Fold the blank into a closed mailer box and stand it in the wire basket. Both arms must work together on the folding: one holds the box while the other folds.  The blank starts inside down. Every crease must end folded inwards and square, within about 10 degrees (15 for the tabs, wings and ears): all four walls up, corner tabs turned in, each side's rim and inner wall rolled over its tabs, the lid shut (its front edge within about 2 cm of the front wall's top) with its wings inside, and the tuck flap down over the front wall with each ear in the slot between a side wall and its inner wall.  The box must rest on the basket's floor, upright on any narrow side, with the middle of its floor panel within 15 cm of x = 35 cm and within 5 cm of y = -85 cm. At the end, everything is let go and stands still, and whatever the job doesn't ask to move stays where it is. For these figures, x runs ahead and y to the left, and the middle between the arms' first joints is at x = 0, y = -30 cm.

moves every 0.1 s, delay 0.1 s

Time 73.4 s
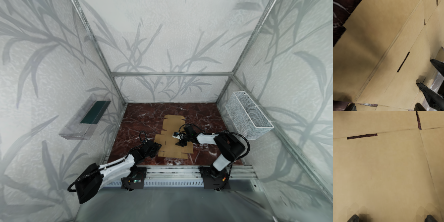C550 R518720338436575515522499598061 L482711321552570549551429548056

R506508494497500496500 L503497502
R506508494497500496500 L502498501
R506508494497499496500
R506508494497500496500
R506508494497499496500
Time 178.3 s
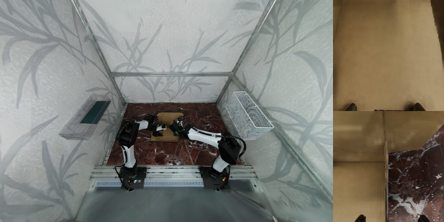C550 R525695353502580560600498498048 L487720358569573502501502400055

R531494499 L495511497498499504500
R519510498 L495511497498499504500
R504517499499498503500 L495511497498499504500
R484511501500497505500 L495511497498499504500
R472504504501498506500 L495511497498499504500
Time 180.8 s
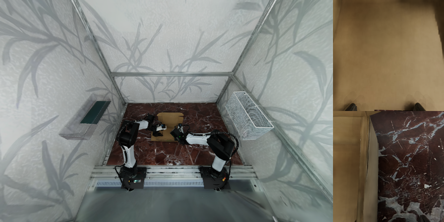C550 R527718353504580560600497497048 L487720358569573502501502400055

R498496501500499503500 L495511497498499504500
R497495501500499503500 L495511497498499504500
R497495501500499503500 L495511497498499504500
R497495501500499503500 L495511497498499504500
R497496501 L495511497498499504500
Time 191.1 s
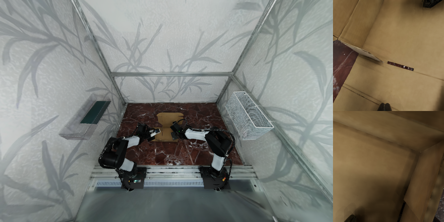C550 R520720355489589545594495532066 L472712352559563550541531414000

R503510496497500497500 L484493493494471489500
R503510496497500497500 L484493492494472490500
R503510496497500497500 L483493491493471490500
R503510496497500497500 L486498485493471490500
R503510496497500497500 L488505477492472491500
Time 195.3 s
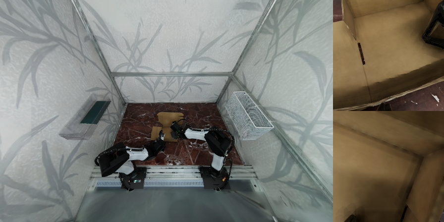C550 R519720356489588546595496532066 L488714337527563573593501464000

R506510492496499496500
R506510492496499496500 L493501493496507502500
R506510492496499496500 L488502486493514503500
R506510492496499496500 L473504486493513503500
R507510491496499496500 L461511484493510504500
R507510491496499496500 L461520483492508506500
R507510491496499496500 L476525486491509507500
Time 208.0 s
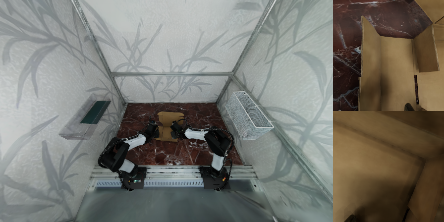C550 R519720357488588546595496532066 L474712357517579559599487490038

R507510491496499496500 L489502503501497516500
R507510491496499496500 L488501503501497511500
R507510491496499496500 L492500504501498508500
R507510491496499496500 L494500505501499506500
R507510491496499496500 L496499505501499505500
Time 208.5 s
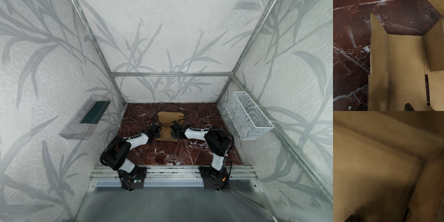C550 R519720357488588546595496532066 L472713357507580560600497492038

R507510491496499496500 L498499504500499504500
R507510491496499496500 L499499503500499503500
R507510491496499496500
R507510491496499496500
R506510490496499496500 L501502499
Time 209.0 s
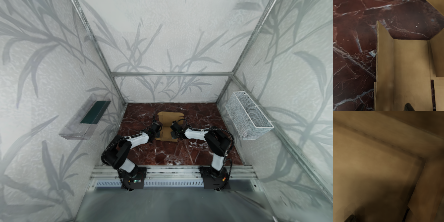C550 R519720357488588546595496532066 L471713358503580560600501493038

R506510490496499496500
R507510491496499496500
R508510491496499496500 L501500500500501499495
R507510491496499496500 L501499500500501499495
R507510491496499496500 L501499500500501499494
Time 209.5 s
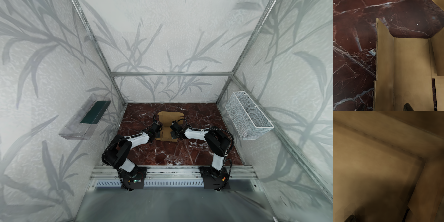C550 R519720357488588546595496532066 L471713358503580560600502492034

R507510491496499496500 L501499500500500499494
R507510491496499496500 L501499500500500499494
R507510491496499496500 L501499500500500499494
R507510491496499496500 L501499500500500499494
R507510491496499496500 L501499500500500499494
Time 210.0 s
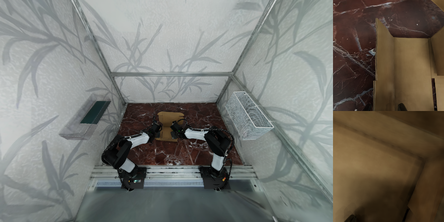C550 R519720357488588546595496532066 L471713358503580560600502492023

R507510491496499496500 L500499500500500499494
R507510491496499496500 L500499500501500499494
R507510491496499496500 L500499500501500500494
R507510491496499496500 L500499500501500500494
R507510491496499496500 L499499500501500500495
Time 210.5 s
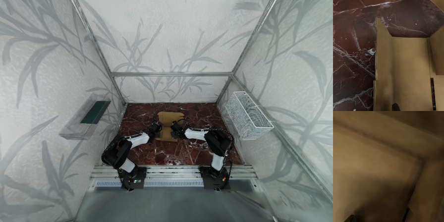C550 R519720357488588546595496532066 L471713358504580560600501492013

R506510491496499496500 L500499500501500500495
R507510490496499496500 L499500500500500500495
R507510491496499496500 L499500500500500500495
R507510491496499496500 L497500500
R507510491496499496500 L495501499
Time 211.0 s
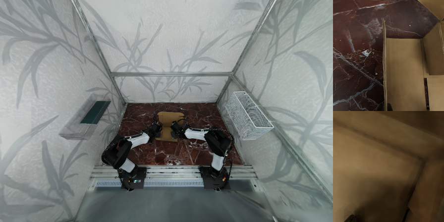C550 R519720357488588546595496532066 L473713358506580560600499491002

R507510491496499496500 L495501499
R507510491496499496500 L495501499
R507510491496499496500 L495501499
R507510491496499495500 L495501499
R507510491496499495500 L496501499
R507510491496499495500 L496501499
R508510491496500495500 L496501499
R508510491496500495500 L496501499
R509510491496500495500 L497501499
R509510491496500495500 L497502499
R509510491496500495500 L497502499
R509510491496500495500 L497502499
R510510491496500495500 L498502499
R510510491496500495500 L498502499
R510510491496500494500 L499502499
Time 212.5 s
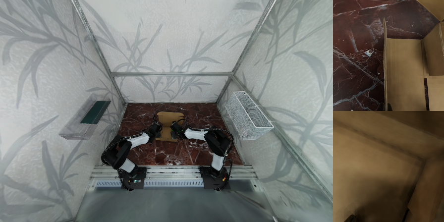C550 R518720357487588546595497532066 L472712358505579560600501491002

R510509492496500495500 L499502499
R510509492496500495500 L499502499
R509509492497500495500 L499502499
R509509492497500495500
R509509492496500495500
R510509492496500495500
R509509492497500495500
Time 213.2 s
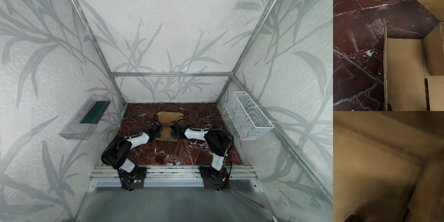C550 R518720357487588546595497532066 L472712358505579560600501491002

R509509492497500495500
R509509492497500495500
R510509492496500495500
R510509492496500495500
R510509492497500495500 L502495499
R509509492497500495500 L503489499
R509509492497500495500 L506483500
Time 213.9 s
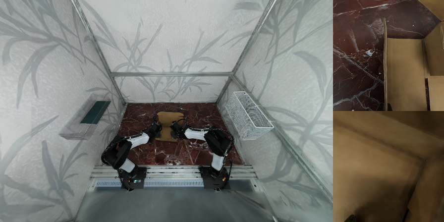C550 R518720357487588546595498532066 L472712358504580560600501491002

R510509492497500495500 L510477500
R511509492497500494500 L513475500
R511509492497500494500 L516476499
R511509492497500494500 L518477499
R511509492497500494500 L520477499501500497500
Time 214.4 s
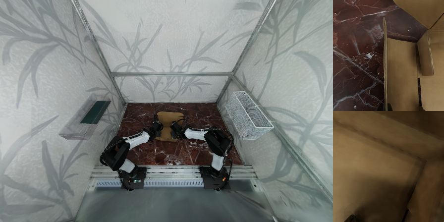C550 R518720357486588546595498532066 L474707358502580560600504491002

R511509492497500494500 L521479499501500496500
R511509492497500494500 L521482500501499496500
R511509492497500494500 L521483500501500495500
R511509492497500494500 L519486501501500495500
R512509492496501494500 L520488501501501495500
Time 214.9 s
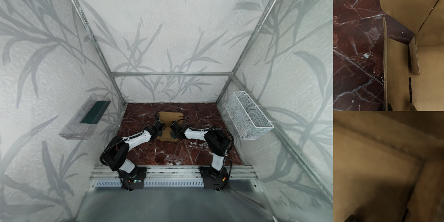C550 R517720357486588546595498533066 L476704357500580560600505492002

R512509493496501494500 L522488501501501495500
R512509492496500494500 L525488502501501495500
R511509492497500494500 L526489502501502494500
R511509492497500494500 L525490502501502494500
R511509492497500494500 L523490503501502493500
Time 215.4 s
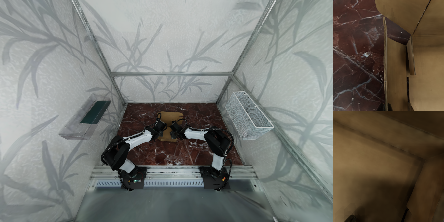C550 R517720357486588546594498533066 L477703356498580560599508493002

R512509492497500494500 L523490503501502492500
R512509492497500494500 L523491503501502492500
R512509492497500494500 L523491503501502492500
R511509492497500494500 L523490503501502492500
R511509492497500494500 L520492503501502492500
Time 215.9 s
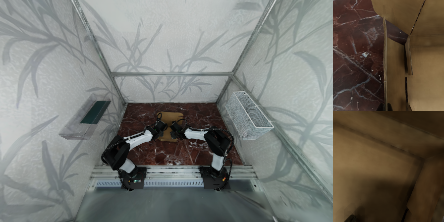C550 R517720357486588546594498533066 L478703356498580560600507493002

R511509492497500494500 L516493503501502493500
R512509492497500494500 L512495503501502495500
R512509492497500494500 L509496503501502496500
R512509492497500494500 L507497503501501497500
R511509492497500494500 L504498503
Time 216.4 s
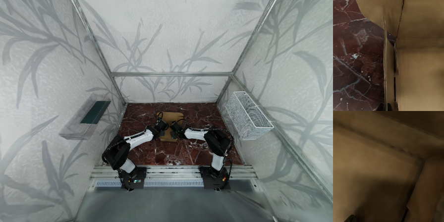C550 R517720357486588546594498533066 L482702356503581559600503492002

R511509492496500494500 L503498503
R511509492496500494500 L502498502
R511509492496500494500 L501498502
R511509492496500494500 L500498502
R511509492496500494500 L500498502
R511509492496500494500 L500498502
R511509492496500494500 L500498502
R511509492496500494500 L500498502
R511509492496500494500 L500498502
R511509491496500494500 L500498502
R511509492496500494500 L500498502
R511509492496500494500 L500498502
R511509491496500494500 L500498502
R511509491496500494500 L500498501501500500540
R511509491496500494500 L500498501501500500540
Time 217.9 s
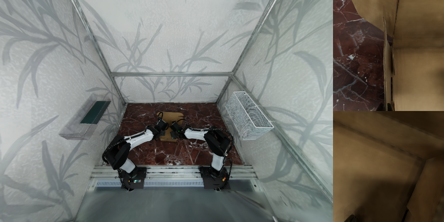C550 R517720357486588546595498533066 L483700358505579561600500492029

R511509492496500494500 L498500500501500501531
R511509492496500494500 L494507494498500503508
R510508492496500494500 L492509493497500503500
R511509491496500494500 L493509492497500503500
R511509492496500494500 L493509492497500503500
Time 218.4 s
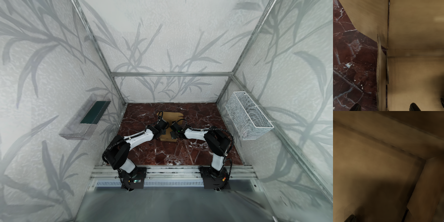C550 R517720357486588546595498533066 L484699359506578562600500491048

R511509492496500494500 L493507493497499503500
R510508492496500494500 L497489495
R511509492496500494500 L501471497
R511509492496500494500 L493467501
R510509492496500494500 L483468505502499497500
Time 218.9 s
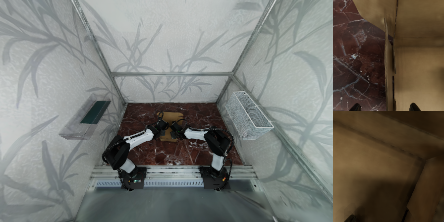C550 R517720357486588546595498533066 L483697357503580559600503491048

R511509492496500494500 L473486503
R511509492496500494500 L470499502
R510509491496500494500 L482516499
R510508492496500494500 L495523500
R511508492496500494500 L513516502501503495500
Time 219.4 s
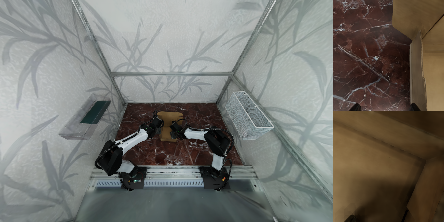C550 R517720357486588546595498533066 L472697356501581559600504493048

R511508492496500494500 L524509504501502491500
R511508492496500494500 L531508505501501488500
R511509492496500494500 L534511503500500485500
R510508492496500494500 L533517502499500482500
R511508492496500494500 L531522501499499481500
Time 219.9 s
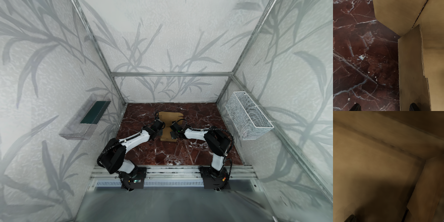C550 R517720357486588546595498533066 L479701357508580560600496492048

R511509492496500494500 L527526501499499483500
R511508492496500494500 L525525502499500484500
R510509492496500494500 L519524504500500488500
R510508492497500494500 L514523505501500490500
R511509492496500494500 L511515505501500492500
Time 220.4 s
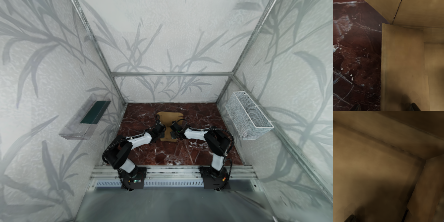C550 R517720357486588546595498533066 L484711356517579559599485493048

R511508492496500494500 L505513505501500497500
R511508492496500494500 L502510505501500500500
R511508492496500494500 L499511504501500502500
R511509492496500494500 L494510503501500506500
R510509492496500494500 L492509503501500508500
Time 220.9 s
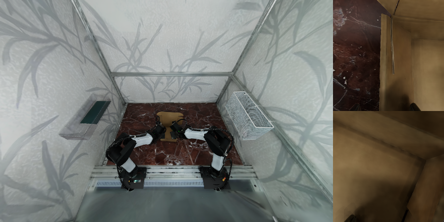C550 R517720357486588546595498533066 L484715356516579559599485493048

R511508492496500494500 L491507503501500509500
R511509492496500494500 L491507503501500510500
R511509492496500494500 L490506502500500511500
R511508492496500494500 L490506502500500511500
R510508492497500494500 L494504503500500509500
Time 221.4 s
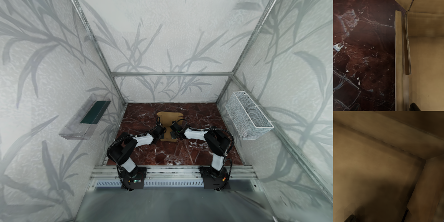C550 R517720357486588546595498533066 L480717356507580560600497493048

R510509492496500494500 L498502504500500505500
R511509492496500494500 L501500504
R511508492496500494500 L502500504
R511508492496500494500 L502499504
R511509492496500494500 L503499504
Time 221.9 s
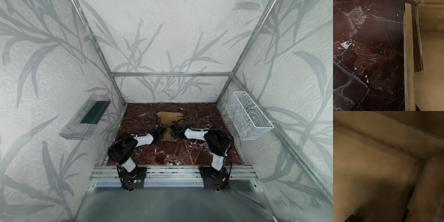C550 R517720357486588546595498533066 L479717356504580560600501493048

R511508492496500494500 L503499504
R510509492496500494500 L502500503
R510508492496500494500
R510508492496500494500
R511509492496500494500
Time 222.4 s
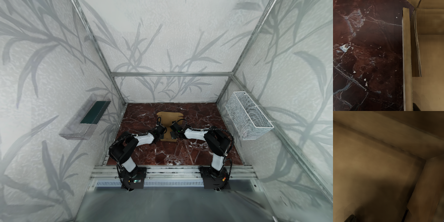C550 R517720357486588546595498533066 L479717357503580560600501493048

R511508492497500494500
R511508492497500494500 L505495500500501494500
R511509492496500494500 L510489500500501487500
R511509492496500494500 L514485500499501481500
R511509492496500494500 L517480500499500477500
R510508492497500494500 L519478499499499476500
R511509492496500494500 L522480497498499476500
R511509492496500494500 L520486495498500482500
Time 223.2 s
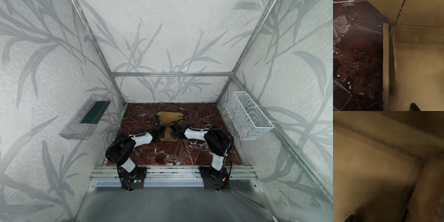C550 R517720357486588546595498533066 L485712357520578559598482492048

R511508492497500494500 L517490496499500487500
R510508492497500494500 L515492497500500491500
R511509492496500495500 L511492499501499493500
R512509492496500494500 L510493499501500494500
R511509492496500494500 L507493500501500494500
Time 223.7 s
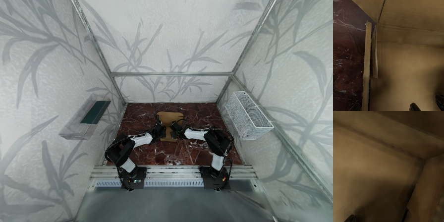C550 R517720357486588546595498533066 L488712356525578558597475493048

R511509492496500494500 L506493501501500495500
R511509492497500494500 L506493500501500495500
R510509492497500494500 L505494500500500495500
R511509492496500494500 L505494500501500496500
R511509492496500495500 L505494500501500496500
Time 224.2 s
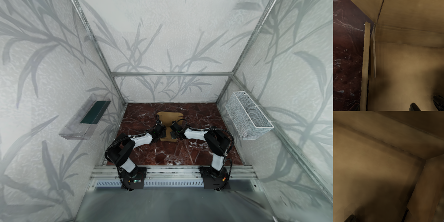C550 R517720357486588546595498533066 L488711357525578558596474494048

R511509492496500494500 L504494501501500497500
R511509491496500494500 L503495500
R510509491496500494500 L502496500
R511509492497500494500 L501498500
R511509492496500494500
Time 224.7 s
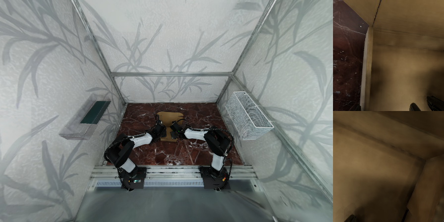C550 R517720357486588546595498533066 L490710357527576559595470494048

R511508492496500495500
R511509492496500494500
R510509491496500494500
R510508492497500494500
R511509492496500494500
R511509492496500494500
R511509492496500494500
R511509492496500494500
R511509492496500494500
R511508492497500494500
R510508492497500494500
R511509492496500494500
R511509492496500494500
R511509492496500494500
R510509492496500494500
R511508492497500495500 L497491499
R511508492497500495500 L495481500
R511509492496500494500 L494476498
R510508492496500494500 L495473498
R510508492496500495500 L487477501503505498500
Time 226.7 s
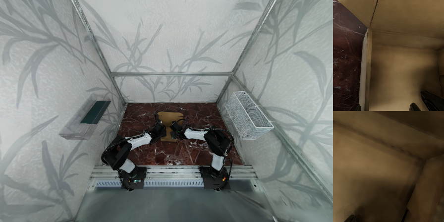C550 R517720357486588546595498533066 L489704356529576559595469493048

R511509492497500494500 L478482503505509496500
R510508492497500494500 L469484507508514494500
R511509492496500494500 L466487508510518492500
R511509492496500494500 L471485509512522491500
R511509492496500494500 L476481508513526490500
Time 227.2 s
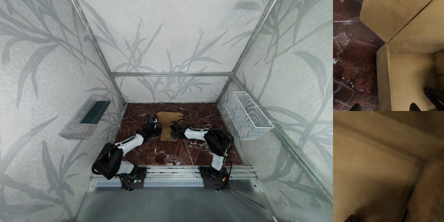C550 R517720357486588546595498533066 L475699359544568559590461479048

R511508492497500494500 L490483504511522492500
R511508492496500495500 L493483502512521492500
R511509492496500494500 L493485500511520492500
R511508492497500494500 L487486502510518493500
R510509492496500494500 L490489502508513495500
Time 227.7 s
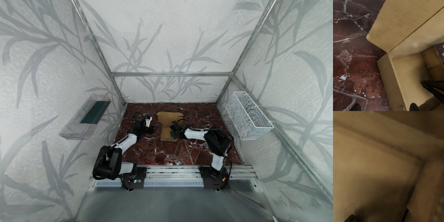C550 R517720357486588546595498533066 L469694361560557557580456460048

R511509492496500494500 L495492501507513495500
R511508492497500495500 L496492502506512496500
R511509492496500495500 L492492504506510496500
R511509491496500494500 L492490505506509496500
R511509492496500494500 L493489505506508496500
